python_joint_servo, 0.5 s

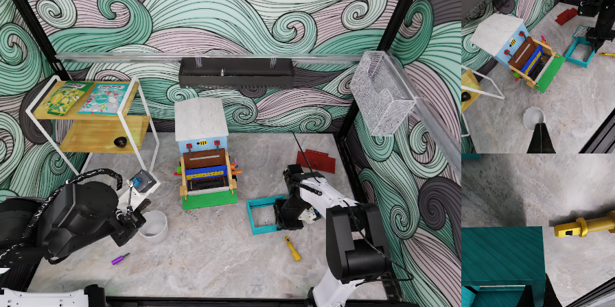R joints 9 97 59 -56 -15 88, 259 -222 57, -8 25 -96, -98 -18 3, 7. L joints -66 62 92 -76 -28 -2, 158 122 382, 68 -39 -62, -68 -67 -31, 0. Camera -124 -68 885, 65 1 -76, 1 -100 0
right.servo_j([0.150, 1.687, 1.027, -0.971, -0.267, 1.534])
right.gripper.move(0.007)
left.servo_j([-1.156, 1.074, 1.612, -1.334, -0.481, -0.041])
left.gripper.move(0.000)

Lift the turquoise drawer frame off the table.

right.servo_j([0.151, 1.661, 1.046, -0.988, -0.263, 1.536])
right.gripper.move(0.000)
